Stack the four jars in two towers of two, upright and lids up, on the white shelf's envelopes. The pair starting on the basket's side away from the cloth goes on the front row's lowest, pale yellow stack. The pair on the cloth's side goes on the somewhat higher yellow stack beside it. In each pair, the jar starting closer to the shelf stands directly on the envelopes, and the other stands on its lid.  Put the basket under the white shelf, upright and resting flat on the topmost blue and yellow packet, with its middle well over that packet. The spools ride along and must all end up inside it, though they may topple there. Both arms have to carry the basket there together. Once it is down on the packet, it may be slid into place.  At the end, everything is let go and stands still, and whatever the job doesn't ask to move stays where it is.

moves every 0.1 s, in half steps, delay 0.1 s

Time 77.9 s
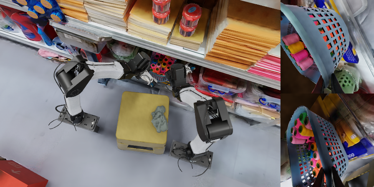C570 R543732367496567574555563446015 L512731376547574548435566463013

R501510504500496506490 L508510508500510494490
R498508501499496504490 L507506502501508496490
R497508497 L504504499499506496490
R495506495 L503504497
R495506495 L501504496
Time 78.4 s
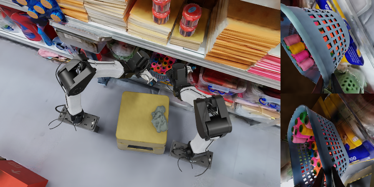C570 R544732369494566575554565447015 L512732378551572547435568466013

R495506495 L501504496
R495506495 L501504496
R495506495 L501504496
R495506495 L501502496
R495506495 L501502496
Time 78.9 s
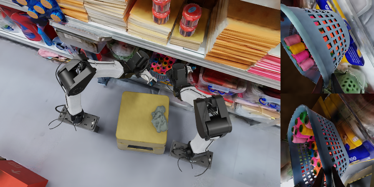C570 R544732369494565575554565447015 L513732378551572547435568467013

R495506495 L499502496
R497506495 L499502498
R497506495
R497504495
R497504495
R497504497
R497504497
R497504497
R497504497
R497504497
R497504497496500501540 L499502498500500500540
R497504497498500501540 L499502498500500500540
R495504495497494495540 L503498497502504501540
R480504493497484488527 L520476499510510499529
R480504493498482486521 L523472500512512497523
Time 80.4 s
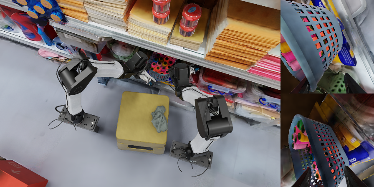C570 R547732369496565576545569443072 L509736378548575545436565459071

R482504494498484486508 L523472502514512496509
R486504495498484486500 L522472505512510497500
R493504496497488488500 L520472507511506495500
R498502499498492492500 L518472506509504494500
R498500499498496494500 L514478505507502494500
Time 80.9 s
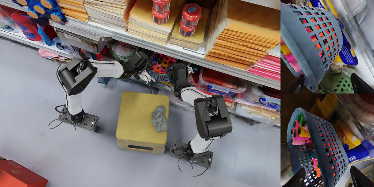C570 R545733368495567575552566445080 L511735378549574546434566464080

R498498501 L507484504
R498496499 L502484499
R499494496 L498482494
R498492486 L492480484499498498500
R495490474502504501500 L485484473
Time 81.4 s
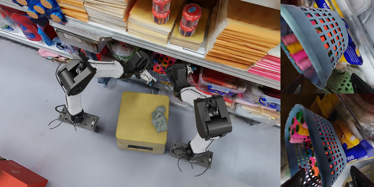C570 R544734367494568574554564446080 L512730378552571548436569467080

R498490451499504498500 L469490454495496503500
R500488436498506494500 L455500437492494508500
R492490436493496473500 L432502423490494511500
R482496439487486452500 L418502416489492513500
R468500457482474430500 L398500411489492513500
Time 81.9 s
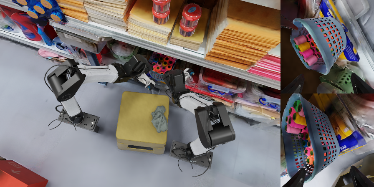C570 R539733357497570571564556447080 L507723367553570548436570469080

R463502470479466419500 L392500411489490513500
R462494506482464414500 L384504411489492513500
R466506521479466412500 L384506413490492515500
R478514535484474422500 L388512420490492515500
R485512545490480432500 L393514425489494513500
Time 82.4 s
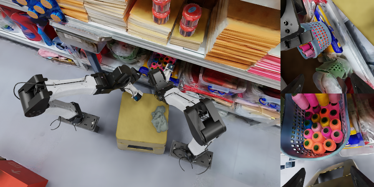C570 R526734359514575564594510467080 L489714349554569548437571469080

R500498548505490457500 L410518439490496511500
R506486548519500477500 L427518449494496508500
R517480547531504486500 L450528468492496510500
R519476557541506489500 L464536482491496513500
R522482560545508490500 L471542493491494515500
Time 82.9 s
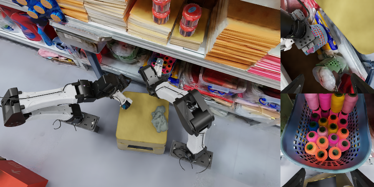C570 R526735366522567571596497473080 L482710342556567548438573470080

R526484559545508490500 L474540494491494513500
R524492545535508493500 L478538493493494512500
R528498534528508495500 L478538495493494512500
R522500507512510499500 L482532496494496510500
R518502483502512499500 L487520499496498507500
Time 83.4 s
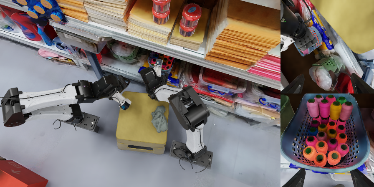C570 R527737370525556579596495473080 L479715341552571547436569467080

R511494454490512503500 L494510500
R510486429480512503500
R498462420479510506500
R490442424480510509500
R491442449488508511500
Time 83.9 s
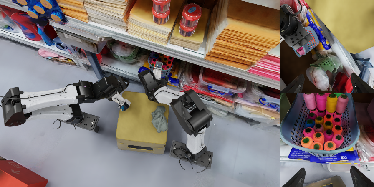C570 R526732359526564572596492473080 L479715341551572547435568466080

R487444474495508514500
R493462489499508511500
R498476494501506510500
R501484496502506508500
R501484498504506507500
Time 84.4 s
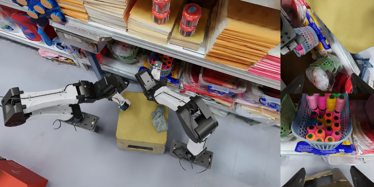C570 R524728357525567570596493472080 L478716341551572547435568466080

R502482499504506507500
R502482499504506507500
R501482502504504507500
R499486502503504505500
R499492502
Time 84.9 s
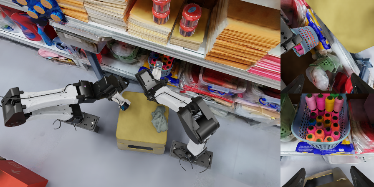C570 R524726357525567570595497470080 L478716341551572547435568466080

hold
hold
hold
hold
hold
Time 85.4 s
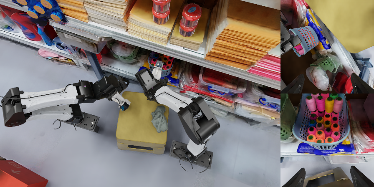C570 R524726357525567570595497469080 L478716341551572547435568466080

hold
hold
hold
hold
hold
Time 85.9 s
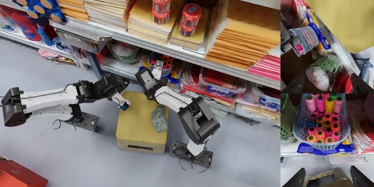C570 R524726357525567570595497469080 L478716341551572547435568466080

hold
hold
hold
hold
hold
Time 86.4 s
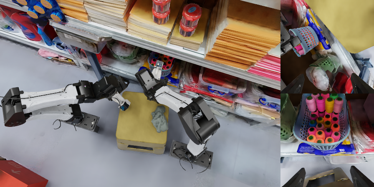C570 R524726357525567570595497469080 L478716341551572547435568466080

done
